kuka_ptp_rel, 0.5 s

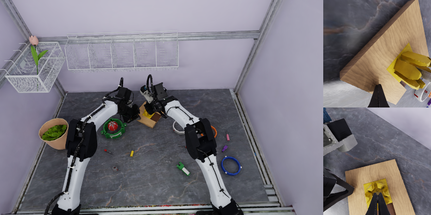R joints 26 138 120 -28 -11 -12, 555 6 88, 52 47 -71, 67 -74 0, 4. L joints -20 141 120 -45 20 -41, 517 60 29, 24 -45 -86, 25 -83 50, 0. Camera -106 -60 888, 63 -1 -78, -2 -100 -1

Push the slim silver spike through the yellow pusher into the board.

R: PTP_REL {A1 -0.03, A2 0.23, A3 -1.74, A4 1.94, A5 -0.02, A6 -0.01}
R: GRIP(0.0)
L: PTP_REL {A1 0.09, A2 -0.07, A3 -0.12, A4 0.02, A5 0.03, A6 0.08}
